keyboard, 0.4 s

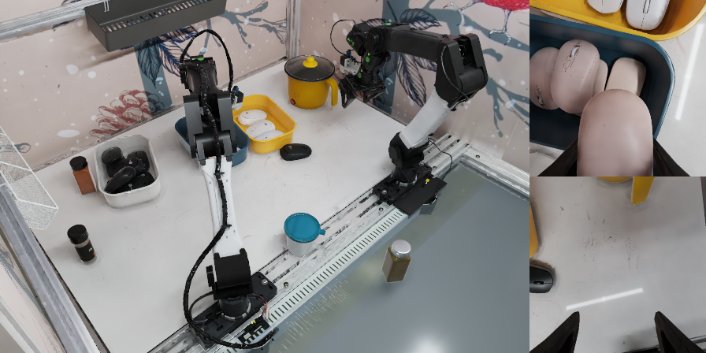R 267 719 1106, -16 96 22, 91 5 42, 74. L -143 747 980, 11 97 22, 71 8 -70, 59. Camera 859, 0 68 73, 100 1 0

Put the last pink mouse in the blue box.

R> d54 f6 w8 i1 e9 L> f13 w6 e1 x15
